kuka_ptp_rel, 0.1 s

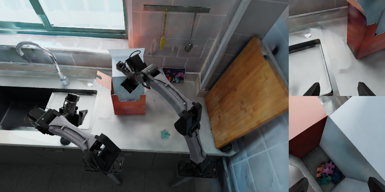R joints 45 123 134 -62 1 -15, 388 138 248, 44 43 -79, 82 -55 16, 85. L joints 63 64 61 -74 54 75, 205 360 231, 77 -26 -58, -31 -95 1, 53. Camera -171 42 967, 54 1 -84, 5 -100 2

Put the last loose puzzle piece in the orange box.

R: PTP_REL {A1 -0.10, A2 -2.70, A3 -3.37, A4 1.59, A5 -1.90, A6 -1.33}
R: GRIP(85.9)
L: GRIP(53.2)
